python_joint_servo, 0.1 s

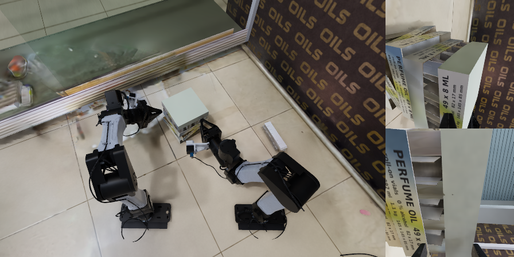R joints 41 88 20 66 13 -89, 323 5 162, 88 48 -5, 5 2 100, 45. L joints 17 90 63 -35 61 -33, 369 185 184, 47 -77 -43, 25 -36 90, 0. Camera -112 46 927, 48 0 -88, 1 -100 1
right.servo_j([0.721, 1.544, 0.343, 1.148, 0.219, -1.561])
right.gripper.move(0.045)
left.servo_j([0.291, 1.571, 1.096, -0.603, 1.058, -0.581])
left.gripper.move(0.000)

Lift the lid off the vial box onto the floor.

right.servo_j([0.750, 1.546, 0.374, 1.148, 0.223, -1.575])
